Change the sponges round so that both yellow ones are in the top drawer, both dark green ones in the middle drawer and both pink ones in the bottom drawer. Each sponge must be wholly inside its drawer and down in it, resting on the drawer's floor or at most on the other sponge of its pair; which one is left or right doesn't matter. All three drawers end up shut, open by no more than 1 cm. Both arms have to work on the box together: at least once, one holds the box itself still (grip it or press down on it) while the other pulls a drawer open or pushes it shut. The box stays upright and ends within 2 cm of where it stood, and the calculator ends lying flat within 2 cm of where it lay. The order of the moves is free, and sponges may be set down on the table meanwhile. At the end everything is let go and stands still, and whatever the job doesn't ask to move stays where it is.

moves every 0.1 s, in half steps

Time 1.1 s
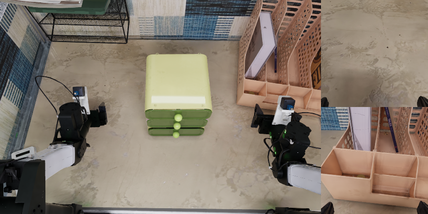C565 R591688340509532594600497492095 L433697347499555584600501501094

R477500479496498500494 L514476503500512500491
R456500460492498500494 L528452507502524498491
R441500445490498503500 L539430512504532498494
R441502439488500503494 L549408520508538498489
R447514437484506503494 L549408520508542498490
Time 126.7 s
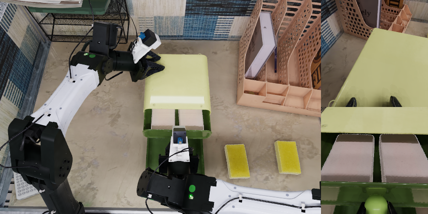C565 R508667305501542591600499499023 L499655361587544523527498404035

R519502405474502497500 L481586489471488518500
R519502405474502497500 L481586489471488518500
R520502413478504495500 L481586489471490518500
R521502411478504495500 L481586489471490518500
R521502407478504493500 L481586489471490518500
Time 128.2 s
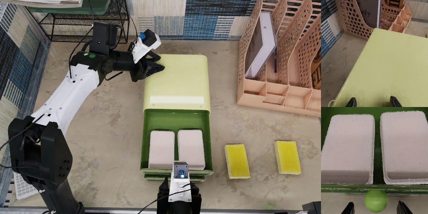C565 R507668276499565576600504498050 L499655361587544523527499404035

R516436469476498493500 L481586489471490518500
R515400475476498503520 L481586489471490518500
R525386489484496507520 L481586489471490518500
R529414523486496501520 L481586489471490518500
R525438553482496497509 L481586489471490518500
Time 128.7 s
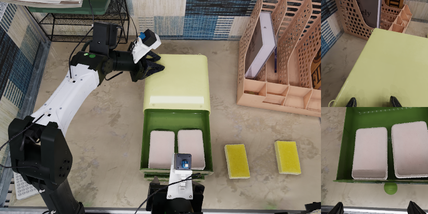C565 R503650275489573567599517498075 L499655361587544523527499404035

R519466561482496491505 L481586489471490518500
R507492562479492487500 L481586489471490518500
R493512556477488485500 L481586489471490518500
R485528553475486483500 L481586489471490518500
R486528537479488485500 L481586489471490518500
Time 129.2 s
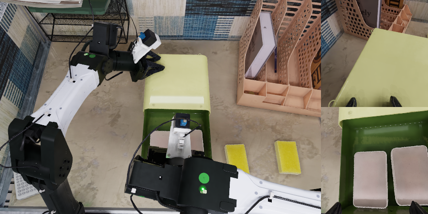C565 R503647289492581558599514494078 L499655361587544523527499404035

R487524525481486489500 L481586489471490518500
R491516518484488491500 L481586489471490518500
R491514522486490493500 L481586489471490518500
R495516522488494493500 L481586489471490518500
R497516516489494491500 L481586489471490518500
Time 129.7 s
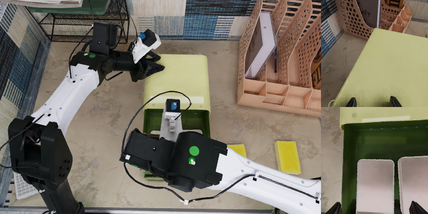C565 R500650296492586550599511497078 L499655361587544523527499404035

R499514510490494493500 L481586489471490518500
R500510508492494492500 L481586489471490518500
R504512508491496490500 L481586489471490518500
R504512508491496490500 L481586489471490518500
R506514506491498490500 L481586489471490518500
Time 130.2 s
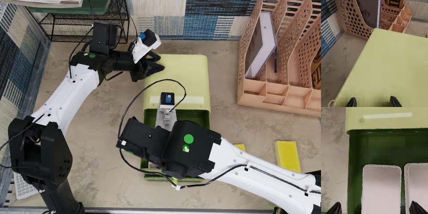C565 R497651300490588547599511499078 L499655361587544523527499404035

R512512499491498490500 L481586489471490518500
R514510495493498490500 L481586489471490518500
R514508491495498490500 L481586489471490518500
R516508491495498490500 L481586489471490518500
R514510493496498492500 L481586489471490518500
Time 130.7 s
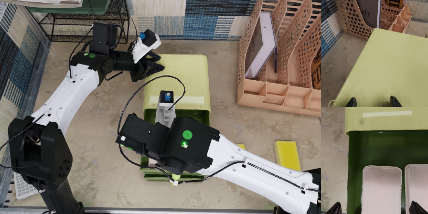C565 R497651300491589545599511499078 L499655361587544523527499404035

R514510493498498492500 L481586489471490518500
R514508493498498492500 L481586489471490518500
R514508493498500492500 L481586489471490518500
R514508493498500492500 L481586489471490518500
R514508493498500492500 L481586489471490518500
R514508493498500492500 L481586489471490518500
R514508493498500492500 L481586489471490518500
R514508493498500492500 L481586489471490518500
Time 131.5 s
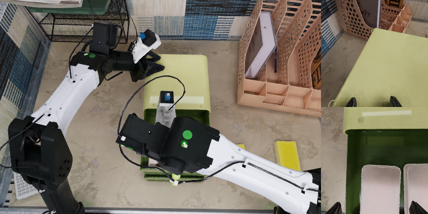C565 R497651300492589544600510499078 L499655361587544523527499404035

R512508495498500494500 L481586489471490518500
R508506498 L481586489471490518500
R506506498 L481586489471490518500
R506506498 L481586489471490518500
R506506498 L481586489471490518500
R506506498 L481586489471490518500
R504506498 L481586489471490518500
R504506498 L481586489471490518500
R504506498 L481586489471490518500
R504506498 L481586489471490518500
R504506498 L481586489471490518500
R504506498 L481586489471490518500
R492530508 L481586489471490518500
R481556517 L481586489471490518500
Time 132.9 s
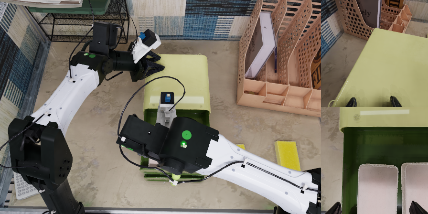C565 R498653300494590544600508499078 L499655361587544523527499404035

R479552517 L481586489471490518500
R481552515 L481586489471490518500
R484548509 L481586489471490518500
R490536507 L481586489471490518500
R492520504504500508500 L481586489471488518500
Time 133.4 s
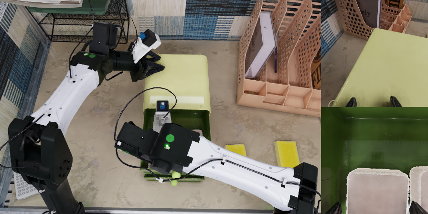C565 R497666301499591542600502499078 L499655361587544523527499404035

R492506506505500512500 L481586489471490518500
R496510504505500512500 L481586489471490518500
R498506504505500512500 L481586489471490518500
R496496504505500512500 L481586489471490518500
R494490506505500512500 L481586489471490518500
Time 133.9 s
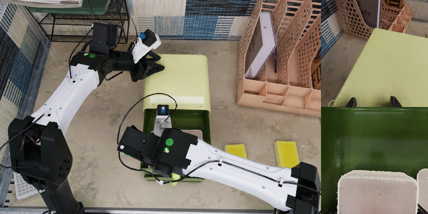C565 R497672301498591542600502499078 L499655361587544523527499404035

R496492504505500512500 L481586489471490518500
R498496504505500510500 L481586489471490518500
R498500504505500510500 L481586489471490518500
R498500504505500510500 L481586489471490518500
R498500504502500508500 L481586489471490518500
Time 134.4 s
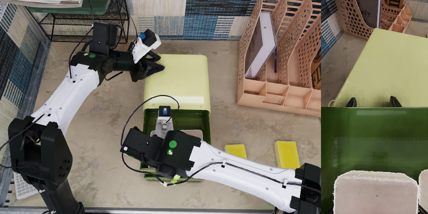C565 R498673301496590543600505499078 L499655361587544523527499404035

R498500504502500506500 L481586489471490518500
L481586489471490518500
L481586489471490518500
L481586489471490518500
L481586489471490518500
L481586489471490518500
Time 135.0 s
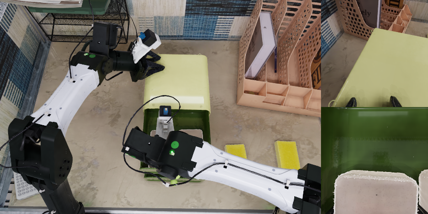C565 R498673301495590544600506500078 L499655361587544523527499404035

L481586489471490518500
L481586489471490518500
L481586489471488518500
L481586489471490518500
L481586489471490518500
R498502498500500500495 L481586489471490518500
R498502498500500500495 L481586489471490518500
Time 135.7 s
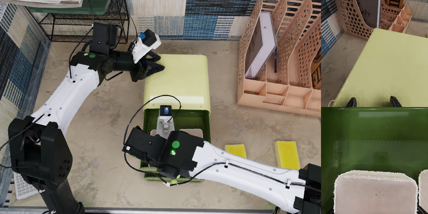C565 R498673301494589544600507499075 L499655361587544523527499404035

R498502498500500500490 L481586489471490518500
R498502496498500502490 L481586489471490518500
R498502496498500502490 L481586489471490518500
R496502496498500502490 L481586489471490518500
R496500496498500502490 L481586489471490518500
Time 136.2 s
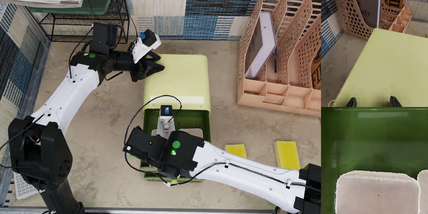C565 R498673302495589545600507499061 L499655361587544523527499404035

R494500496498500502490 L481586489471490518500
R494500496498500502495 L481586489471490518500
R494500496498500502495 L481586489471490518500
R502478498498500502495 L481586489471490518500
R510456501498500502505 L481586489471490518500
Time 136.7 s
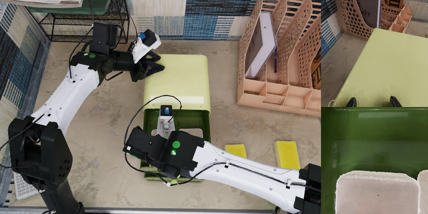C565 R498673302494589545600507499061 L499655361587544523527499404035

R512424497 L481586489471490518500
R514392495 L481586489471490518500
R517364487504500502500 L481586489471490518500
R525358475 L481586489471490518500
R559396473501500490500 L481586489471490518500
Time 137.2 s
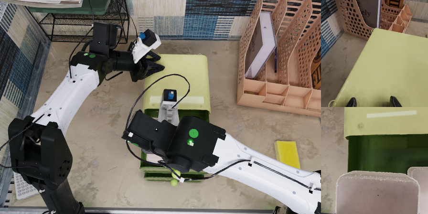C565 R497650302486588546599517499061 L499655361587544523527499404035

R585438472499500484500 L481586489471490518500
R609472474497500478500 L481586489471490518500
R617474482499500482500 L481586489471488518500
R616470490501500488500 L481586489471490518500
R618476492503500490500 L481586489471490518500
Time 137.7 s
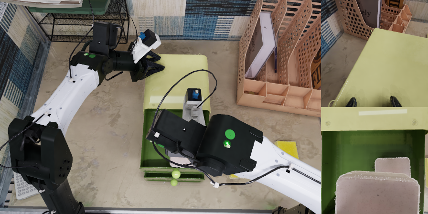C565 R514645298493590544600509498061 L499655361587544523527499404035

R584480494504498492500 L481586489471490518500
R580484494502498492500 L481586489471490518500
R582486496502496492500 L481586489471490518500
R598492497501498490500 L481586489471490518500
R578486494502496492500 L481586489471490518500
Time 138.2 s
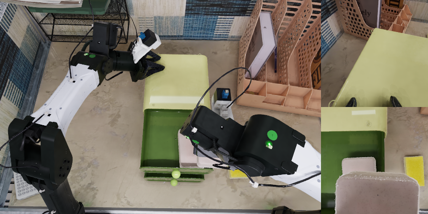C565 R528645298496590543600506496060 L499655361587544523527499404035

R576486496504496494500 L481586489471490518500
R580496496502496492500 L481586489471488518500
R596506497501496490500 L481586489471490518500
R572496498502496494500 L481586489471490518500
R564502501504494496500 L481586489471490518500
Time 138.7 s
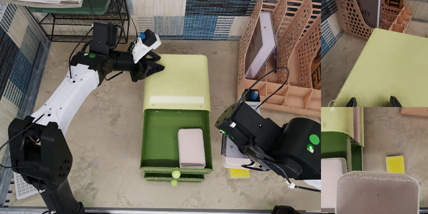C565 R545646297499590543600503495060 L499655361587544523527499404035

R564514505504494496500 L481586489471490518500
R581530508502494492500 L481586489471490518500
R558512505504494496500 L481586489471490518500
R549516510506490498500 L481586489471488518500
R545528514506490498500 L481586489471490518500
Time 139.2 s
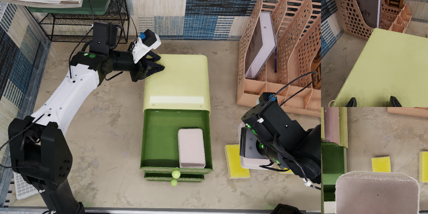C565 R558653298502591542600500494060 L499655361587544523527499404035

R559546517504492498500 L481586489471490518500
R541526514504492500500 L481586489471490518500
R529528519508490502500 L481586489471490518500
R523538525508488502500 L481586489471490518500
R535556524506490500500 L481586489471490518500
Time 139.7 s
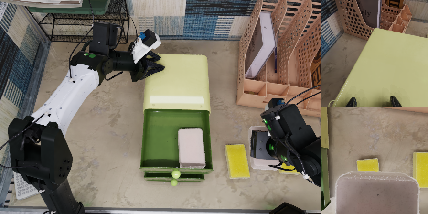C565 R568665300503592540600499493060 L499655361587544523527499404035

R525536523508492500500 L481586489471490518500
R517532527510490501500 L481586489471490518500
R518536531512490501500 L481586489471490518500
R530554531510492501500 L481586489471490518500
R521536527508492500500 L481586489471490518500
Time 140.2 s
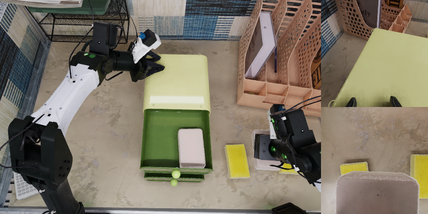C565 R576678302503592539600499493060 L499655361587544523527499404035

R518534531510490501500 L481586489471488518500
R518536537512490501500 L481586489471490518500
R530556535510494499500 L481586489471490518500
R522540529508494500500 L481586489471490518500
R512538533510492499500 L481586489471490518500
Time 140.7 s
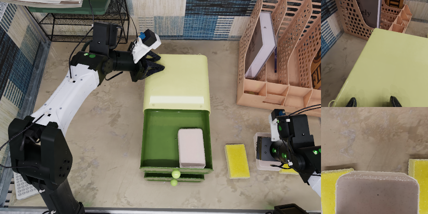C565 R581690305503592539600499494060 L499655361587544523527499404035

R508544538512492499500 L481586489471488518500
R514564535510492499500 L481586489471490518500
R512544529510494499500 L481586489471490518500
R504540532512494499500 L481586489471490518500
R498544536516494499500 L481586489471490518500
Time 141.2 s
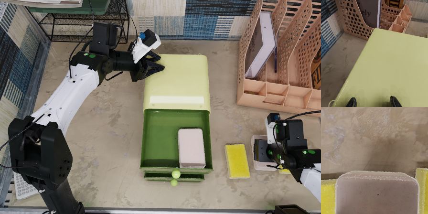C565 R583702307502592539600500495060 L499655361587544523527499404035

R497548528512496499500 L481586489471490518500
R499542520510496499500 L481586489471490518500
R499524526514498499500 L481586489471488518500
R499506526514498499525 L481586489471490518500
R499498522510498499525 L481586489471490518500
